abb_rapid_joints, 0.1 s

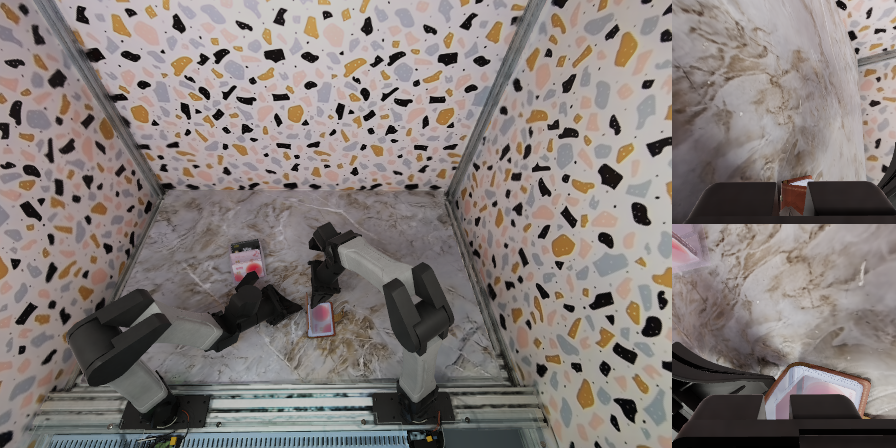R joints 31 106 77 -50 -26 26, 243 -51 73, -8 46 -88, 11 -88 -47, 0. L joints -44 97 26 42 1 -70, 250 -7 31, 61 -63 -48, 8 -55 83, 0. Camera -123 -90 870, 64 -3 -77, -2 -100 2
T_ROB_R: MoveAbsJ [31.2,105.7,77.2,-50.3,-26.0,26.2], vmax, fine, tool0;
T_ROB_R: g_MoveTo 0.0;
T_ROB_L: MoveAbsJ [-44.2,96.9,26.4,41.9,1.5,-70.5], vmax, fine, tool0;
T_ROB_L: g_MoveTo 0.0;

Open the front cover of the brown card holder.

T_ROB_R: MoveAbsJ [30.8,105.6,77.3,-50.4,-25.1,26.5], vmax, fine, tool0;
T_ROB_L: MoveAbsJ [-44.2,97.2,26.0,41.4,1.6,-70.4], vmax, fine, tool0;
